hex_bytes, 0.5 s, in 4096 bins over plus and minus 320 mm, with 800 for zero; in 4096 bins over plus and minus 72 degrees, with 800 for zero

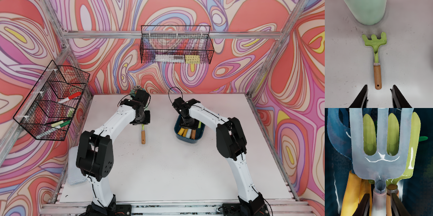R 167 848 556, 24 95 21, 93 -16 -32, 31. L -111 756 535, 2 92 39, 100 -3 1, 36. Camera 899, 0 77 64, 100 0 0

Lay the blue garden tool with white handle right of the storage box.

8018047FB800804801B7A8008008008008008009F1
